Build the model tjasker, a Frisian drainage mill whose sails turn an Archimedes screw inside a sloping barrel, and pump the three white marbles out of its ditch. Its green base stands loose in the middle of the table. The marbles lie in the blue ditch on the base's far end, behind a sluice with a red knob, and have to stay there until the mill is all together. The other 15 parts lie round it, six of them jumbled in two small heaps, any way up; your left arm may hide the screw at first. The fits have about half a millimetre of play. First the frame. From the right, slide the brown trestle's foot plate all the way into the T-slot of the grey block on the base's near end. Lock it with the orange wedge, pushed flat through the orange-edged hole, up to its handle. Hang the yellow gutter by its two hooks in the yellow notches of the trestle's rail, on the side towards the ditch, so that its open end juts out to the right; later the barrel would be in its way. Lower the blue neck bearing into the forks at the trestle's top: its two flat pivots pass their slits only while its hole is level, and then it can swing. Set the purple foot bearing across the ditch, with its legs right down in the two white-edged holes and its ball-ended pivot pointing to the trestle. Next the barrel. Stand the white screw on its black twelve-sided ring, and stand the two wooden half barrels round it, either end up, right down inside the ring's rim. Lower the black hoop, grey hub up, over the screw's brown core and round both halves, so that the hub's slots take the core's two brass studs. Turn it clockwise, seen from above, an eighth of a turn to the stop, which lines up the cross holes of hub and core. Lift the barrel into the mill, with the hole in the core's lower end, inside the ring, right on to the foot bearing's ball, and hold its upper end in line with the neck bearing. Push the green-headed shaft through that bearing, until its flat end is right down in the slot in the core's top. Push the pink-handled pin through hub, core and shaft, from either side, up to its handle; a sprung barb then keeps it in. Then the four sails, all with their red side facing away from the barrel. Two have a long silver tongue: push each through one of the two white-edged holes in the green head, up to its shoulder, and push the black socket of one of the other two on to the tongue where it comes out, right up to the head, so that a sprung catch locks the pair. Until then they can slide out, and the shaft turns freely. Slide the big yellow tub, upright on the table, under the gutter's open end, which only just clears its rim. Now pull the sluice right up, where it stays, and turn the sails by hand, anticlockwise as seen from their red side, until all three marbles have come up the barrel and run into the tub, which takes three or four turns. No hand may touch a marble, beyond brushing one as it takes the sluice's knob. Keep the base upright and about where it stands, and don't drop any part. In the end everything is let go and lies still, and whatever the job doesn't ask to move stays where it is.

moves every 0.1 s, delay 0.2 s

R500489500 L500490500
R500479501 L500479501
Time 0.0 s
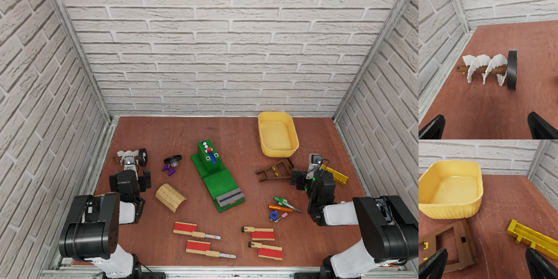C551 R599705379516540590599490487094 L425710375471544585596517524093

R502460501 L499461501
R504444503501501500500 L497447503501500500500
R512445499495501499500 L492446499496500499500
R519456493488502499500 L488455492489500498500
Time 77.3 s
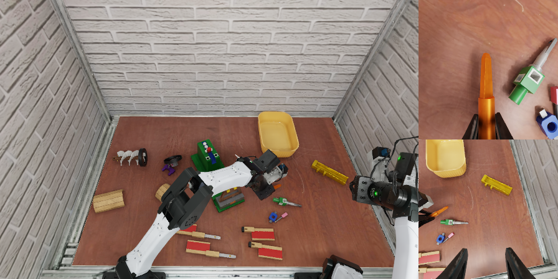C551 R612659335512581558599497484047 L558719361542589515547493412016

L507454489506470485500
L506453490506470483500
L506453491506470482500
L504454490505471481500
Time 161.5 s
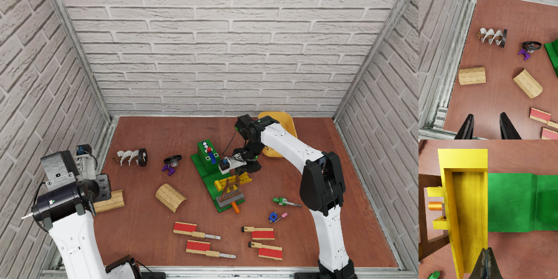C551 R529702370472595487456499590003 L424659334490579561598498520028

R503495498502500496498
R503495498502500496498
R503496498502500496498
R503496498502500496498
R503495498502500496498
R502495498502499496498
R502496498502499497498
R502496498502499497498
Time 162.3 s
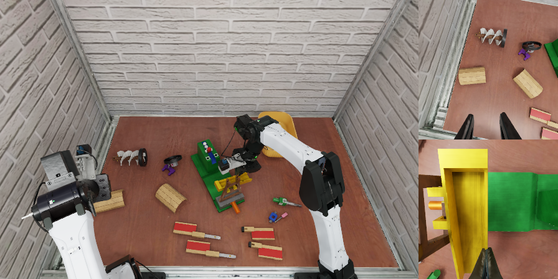C551 R530702370473596487456500590003 L424659334490579561598498520028

R501496498
R501496498
R501496499
R501496498
R501496498
R501496499
R503493503502500499498
R504489507502501500498
R501488509503500499498
R498486511503500499498
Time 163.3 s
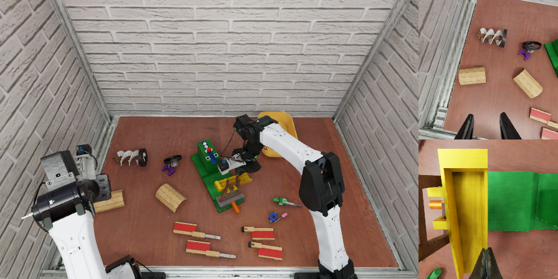C551 R530702370475596488456500590003 L424659334490579561598498520028

R494488512
R493490510
R495491505
R497493503
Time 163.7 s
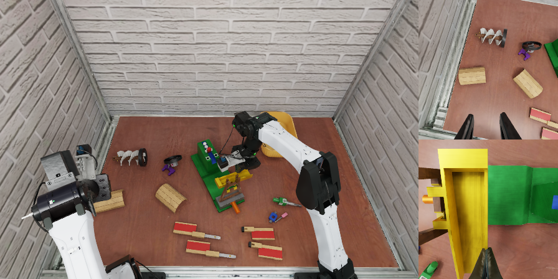C551 R530701374478597491456499590003 L424659334489579561598498520028

R499494503
R499494503
R499495502
R499494500501501503498
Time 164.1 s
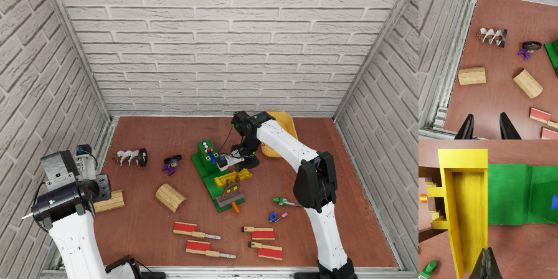C551 R530702374479597490456500590003 L424659334489579561598498520028

R500495499501501503498
R499493500502501503498
R498488502503501504498
R497485504504501505498
